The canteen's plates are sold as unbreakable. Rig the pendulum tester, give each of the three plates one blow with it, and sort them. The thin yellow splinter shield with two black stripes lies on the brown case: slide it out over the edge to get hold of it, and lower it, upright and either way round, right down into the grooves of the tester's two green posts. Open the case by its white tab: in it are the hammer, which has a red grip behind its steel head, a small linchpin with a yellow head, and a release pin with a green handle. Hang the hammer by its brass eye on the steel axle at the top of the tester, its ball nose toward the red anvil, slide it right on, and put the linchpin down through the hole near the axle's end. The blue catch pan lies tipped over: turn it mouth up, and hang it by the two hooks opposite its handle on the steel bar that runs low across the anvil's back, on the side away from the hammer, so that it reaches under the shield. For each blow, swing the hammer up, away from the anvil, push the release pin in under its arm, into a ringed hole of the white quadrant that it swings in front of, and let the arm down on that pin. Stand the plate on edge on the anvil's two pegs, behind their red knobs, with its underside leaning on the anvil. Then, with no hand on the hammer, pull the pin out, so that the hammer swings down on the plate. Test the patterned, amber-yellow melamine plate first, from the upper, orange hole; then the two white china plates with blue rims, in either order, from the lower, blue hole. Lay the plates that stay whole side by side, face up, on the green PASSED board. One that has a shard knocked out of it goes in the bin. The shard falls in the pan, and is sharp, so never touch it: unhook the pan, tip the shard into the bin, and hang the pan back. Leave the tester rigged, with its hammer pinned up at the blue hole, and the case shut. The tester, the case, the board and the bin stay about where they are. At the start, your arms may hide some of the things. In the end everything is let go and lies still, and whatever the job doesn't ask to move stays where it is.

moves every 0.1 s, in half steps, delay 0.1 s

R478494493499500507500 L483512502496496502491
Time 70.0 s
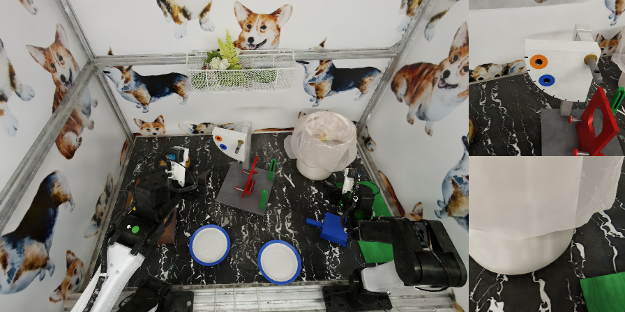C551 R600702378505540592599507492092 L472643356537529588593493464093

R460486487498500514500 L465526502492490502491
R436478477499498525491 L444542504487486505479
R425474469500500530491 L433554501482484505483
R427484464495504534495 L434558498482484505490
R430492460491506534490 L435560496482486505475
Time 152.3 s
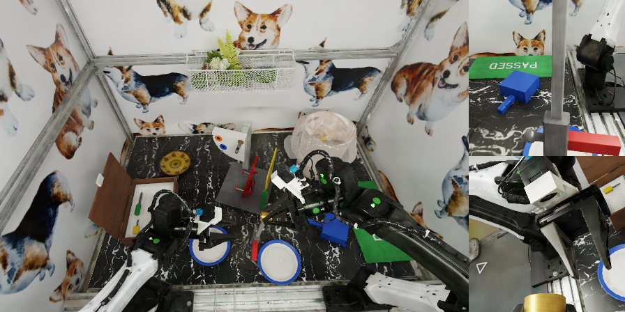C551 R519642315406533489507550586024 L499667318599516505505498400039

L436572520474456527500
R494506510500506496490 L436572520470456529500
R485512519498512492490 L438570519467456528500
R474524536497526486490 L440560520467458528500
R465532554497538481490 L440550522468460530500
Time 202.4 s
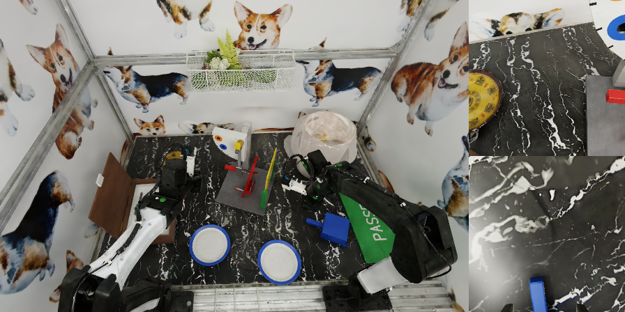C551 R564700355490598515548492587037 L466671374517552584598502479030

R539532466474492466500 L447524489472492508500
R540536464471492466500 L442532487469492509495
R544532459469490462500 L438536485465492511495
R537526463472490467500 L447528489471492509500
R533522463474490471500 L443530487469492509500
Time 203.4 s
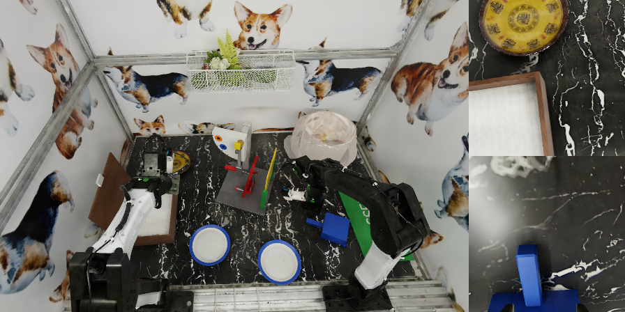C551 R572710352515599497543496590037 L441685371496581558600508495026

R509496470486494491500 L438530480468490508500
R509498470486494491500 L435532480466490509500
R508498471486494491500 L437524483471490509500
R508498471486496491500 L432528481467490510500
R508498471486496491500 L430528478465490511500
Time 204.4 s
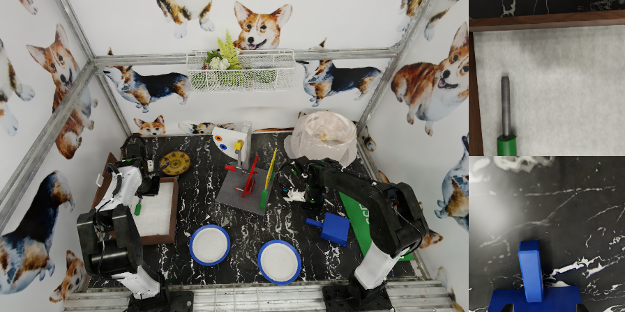C551 R573709352516599496542497591037 L418697368483596524599516505026

R509498478490498494500 L465510480480496506500
R509498478490498494500 L471508483484496504500
R509498478490498494500 L473506487485498506500
R509498478490498494500 L475504486487498505500
R509498478490498494500 L475504486487496505500
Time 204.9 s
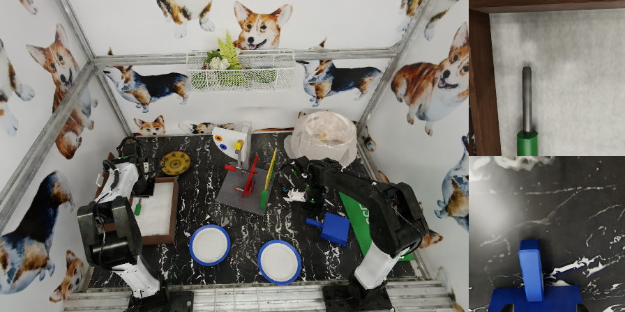C551 R573709351517598496542497591037 L414700366481597517598519506026

R507498478491498496500 L475504486486496503500
R503500485494498497500 L478502489488496502500
R503500492 L485500488490498503500
R502500495 L489498488492500502500
R503500496 L492496488494500501500
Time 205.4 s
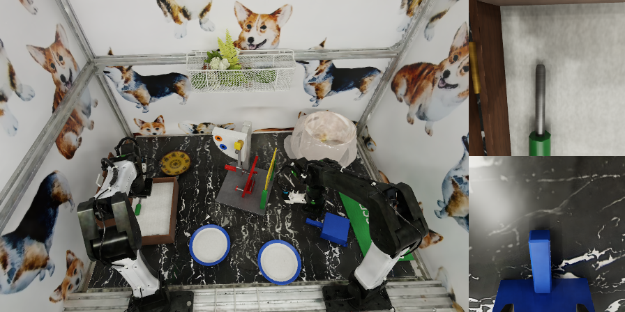C551 R574709349519598493541499591037 L411701366479597513598520507026

R501502497 L492496488494500501500
L493496490494498501500
L493496490494498501500
L493496490
L493496490
L493496490
L493496490
L493496490
L493496490
L493496490
L494496492
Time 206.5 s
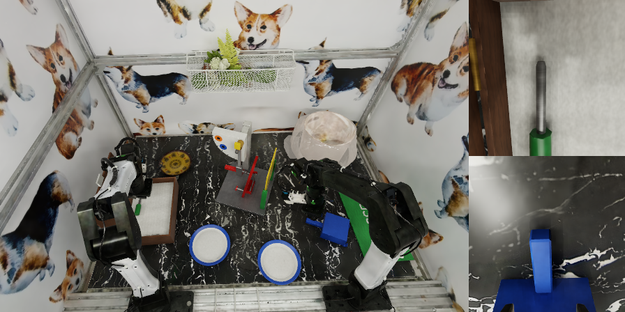C551 R574709349519598492541499591037 L411700365479597512598520507026

L495498496
L498500496
hold
hold
hold
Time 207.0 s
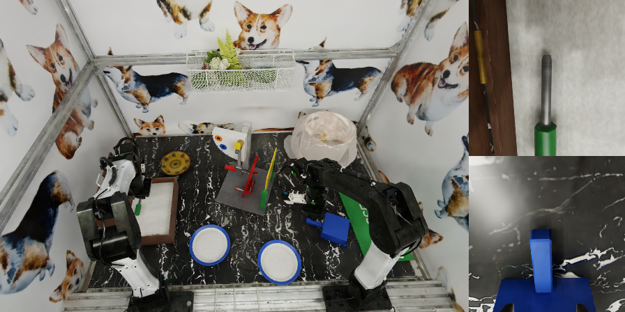C551 R574709349519598492541499591037 L410700364479597510598520507026

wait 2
R503512496 L496514505
R506524495 L492528506
R508538494500498500500 L488540508502502499500
R507546496 L488548506
R506546503504496503500 L491550505
R506540508505498502500 L492548506
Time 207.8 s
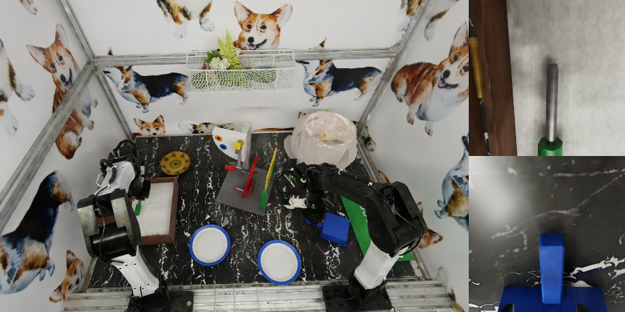C551 R575715346520597490540501592037 L408706365479597509598521507026

R506532511506498503500 L496538509502504499500
R504526512506500503500 L497530506
R505524509 L500524504
R505524506 L503522501
R505522506 L504522498
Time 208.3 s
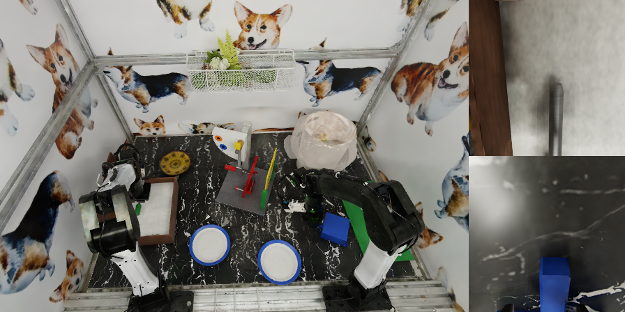C551 R575720346520598491537501593037 L407710366478597510598521506026

R505518506 L503522496
R506518508 L503522496
R507516505 L503520496
R509516504 L503522496
R507512505 L504518495
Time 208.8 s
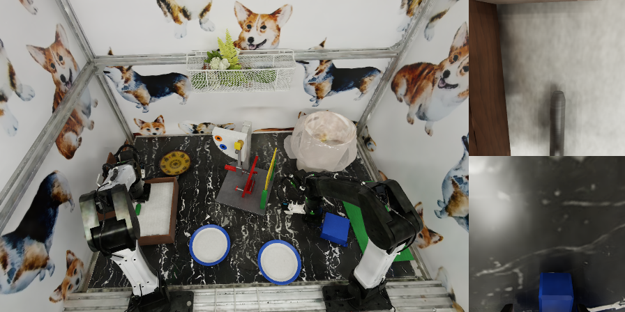C551 R575722346520598492537501593037 L406711367478597511598521506026

R507510505 L504516495
R507508505 L506514495
R507506505 L506514495
R506506503 L506514495
R506504503 L506514495
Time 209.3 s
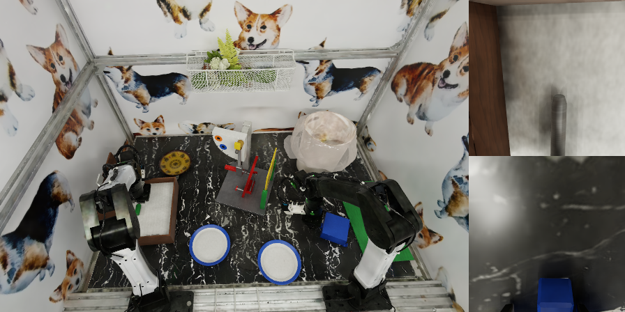C551 R575723346519598492537500593037 L406712367478597511597521506026

R506506503 L506514495
R506504503 L506514495
R506506503 L506514495
R506504503 L506512495
R506504503 L504506498
R506504503 L504504500
R506504503 L504504498
R506504503 L504504498
R506504503 L504504498
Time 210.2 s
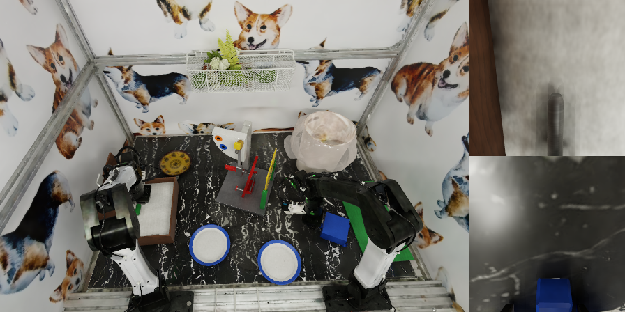C551 R576723346519598492538500593037 L406713366478597510598521506026

R504504503 L502504499
L504504498
L504504498
L502504499
L502504499
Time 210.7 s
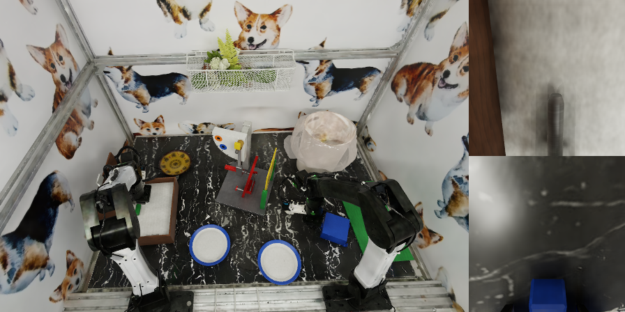C551 R576723347519598493538500592037 L406713366478597510598521506026

L502504499
R500500500500498500463 L504504500
R500500500500498500463 L506506499
R500500500500498500484 L506506499
R500500500500500500484 L506506499
R500500500500500500484 L506506499
L506506499
L506506499
L506506499
R500494500 L506506499
R500488500 L506506499
R500484500 L506506499
R500478500 L506506499
R500472500 L506506499
R500468500 L506506499
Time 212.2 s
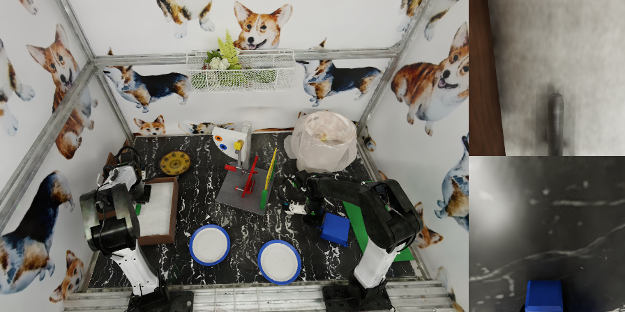C551 R576723346519598492538500592017 L406713366478597510598521506026

R498470505 L506506499
R497472508 L506506499
R496474509 L506506499
R496474509 L506506499
R496474509 L506506499
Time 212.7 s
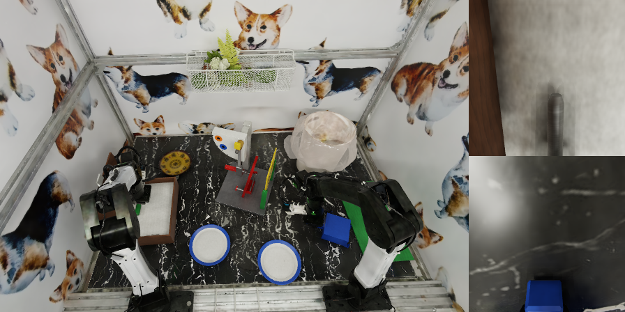C551 R577723346520598490538501592017 L406713366478597510598521506026

R496474509 L506506499
R496474509 L506506499
R496474509 L506506499
R497478508 L506506499
R497484504 L506506499
R499486503 L506506499
R497486504 L506506499
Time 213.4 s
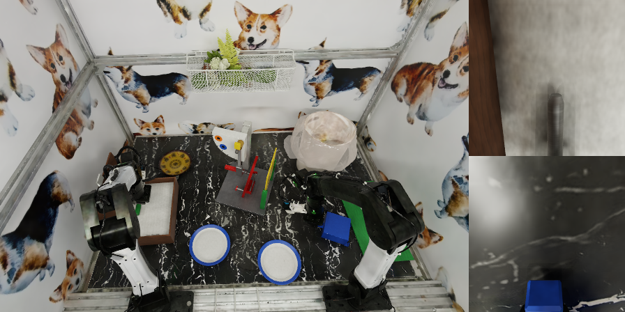C551 R576721346519598491538501592017 L406713366478597510598521506026

R497486504 L506506499
R497486504 L506506499
R497486504 L506506499
R497486504 L506506499
R497486504 L506506499
R497490504 L506506499
R499496503 L506506499
L506506499
L506506499
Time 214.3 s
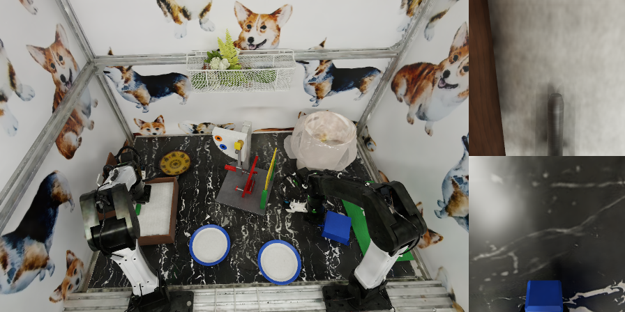C551 R576720347519598492538500592017 L406713366478597510598521506026

R500482500 L506506499500502500474
R500464500 L506506499500502500474
R496442502502500504490 L504504500500500500490
R495432503503502505490 L506500499500500500491
R488442506508504516490 L506500499500500500491
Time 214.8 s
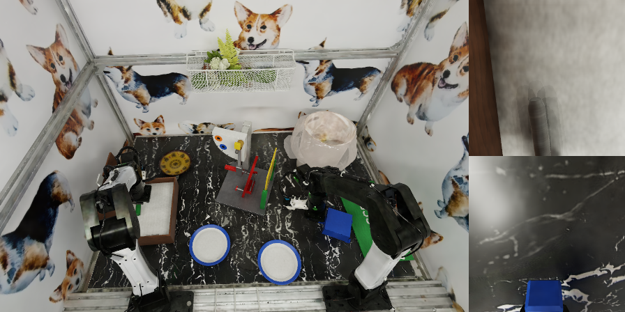C551 R576712348518598495538498592017 L406713366479597511598521505009

R480458510513506525490 L506500499
R472468515517508536490 L504500500
R463472524520508544490 L504500500
R455474530523506549490 L506492499
R450474535522506552490 L508484498
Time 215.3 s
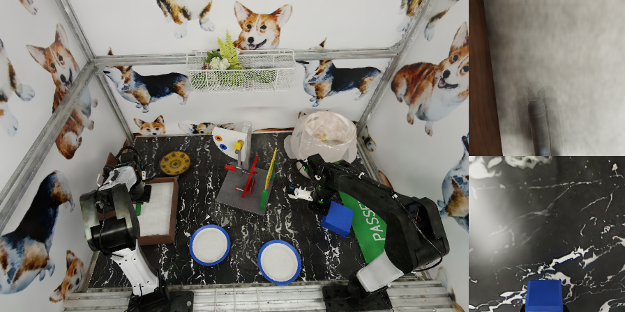C551 R573703352500600507544494589017 L406713366479597511598521505009

R446472539523504553490 L509476500
R443470543523504553490 L508468498
R443468543524502555490 L509454500
R442466544527502556490 L510442502
R443466543528504558490 L509430509
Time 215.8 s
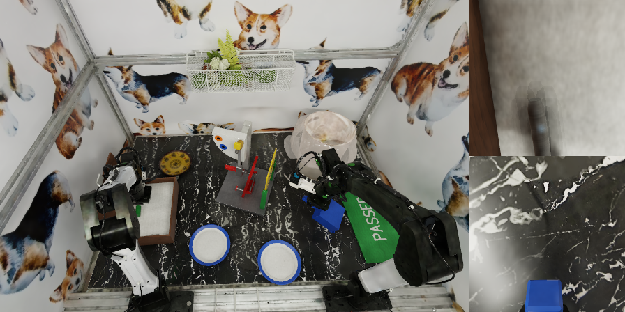C551 R567697357473594520549496587017 L407712365480598507598520505009

R444462545530504559490 L511424508507500501491
R443460547530506559490 L513420507507500501491
R444456549533506559490 L512420505507498501491
R446454548535504558490 L511436503507498501491
R451452548536502556490 L510450502505498502491
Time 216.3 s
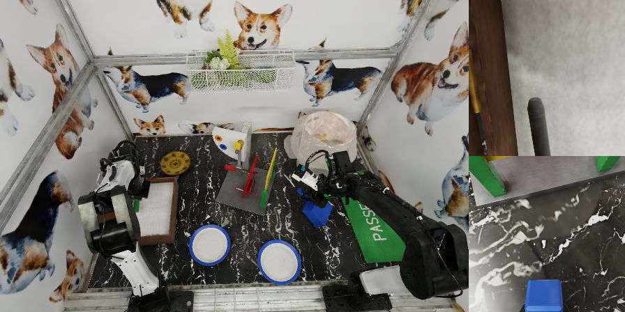C551 R560693361450580534555499584017 L408704366480598508598520505009

R454452546535500554490 L509460500
R457450547535498550490 L509462504507500501491
R461454543532496544490 L506462508508500503491
R464454539530496541490 L505462509510498502491
R467458535528494537490 L505462509510498502491
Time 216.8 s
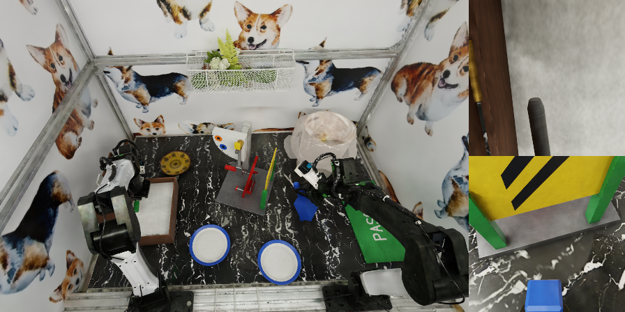C551 R556689367435561544557501582017 L408704365480598507598520504009

R469464532526494534490 L505462509508498503491
R473470530526492532490 L505462509508500503491
R475476529523492531490 L505462509508500503491
R476480528522490529490 L503462510510500502491
R477480525521490527490 L503462510510500502491
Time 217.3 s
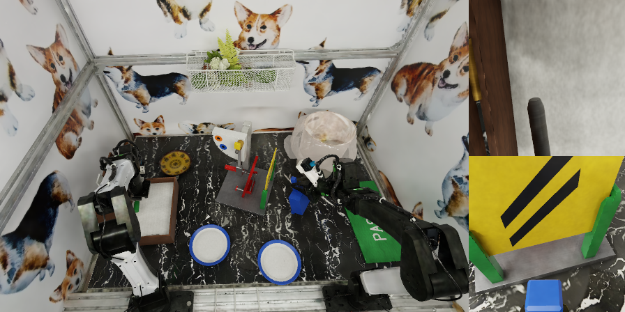C551 R553687370427548549556501583017 L408704365480598506598519505009

R479478524521488527490 L504462512510500502491
R480480522521488527490 L506462511510500502491
R481482519520488526490 L503462510509500504491
R481486515520488526490 L503462510509500504491
R481484512521486523490 L503462510510500502491
